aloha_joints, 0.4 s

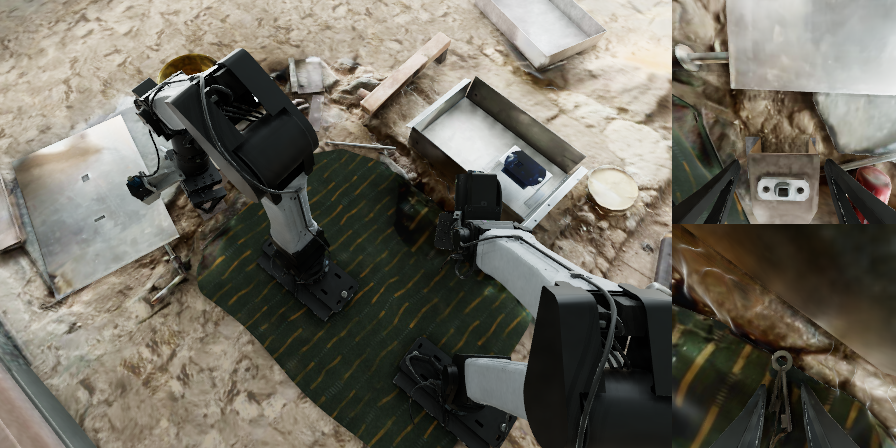R joints 38 84 33 -13 13 7, 255 -16 -4, 46 9 -88, 44 -89 14, 37. L joints 88 91 53 -49 -14 -76, -36 442 27, -25 6 -97, 27 96 0, 87. Camera -118 0 688, 29 25 -92, 65 -76 0
[1.544, 1.590, 0.932, -0.856, -0.251, -1.324, 0.92, 0.664, 1.474, 0.571, -0.226, 0.220, 0.123, 0.39]

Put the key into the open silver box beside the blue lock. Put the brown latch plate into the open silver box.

[1.539, 1.591, 0.927, -0.850, -0.252, -1.324, 0.19, 0.665, 1.494, 0.572, -0.224, 0.223, 0.131, 0.00]
